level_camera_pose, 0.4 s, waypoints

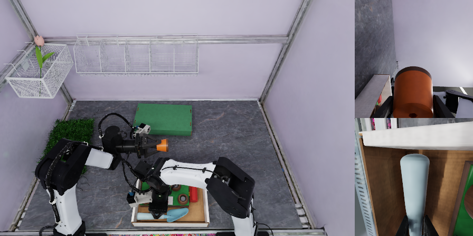R -78 826 219, -15 91 -40, 0 40 92, 19. L -77 717 459, 100 1 3, 1 -100 3, 46. Camera 864, 0 76 65, 100 0 0
R481707305485591460500540592019 L481679365600501503501400503046

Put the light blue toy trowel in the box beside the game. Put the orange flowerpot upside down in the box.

R481707304485590460500541591033 L481679365600501503501400503036
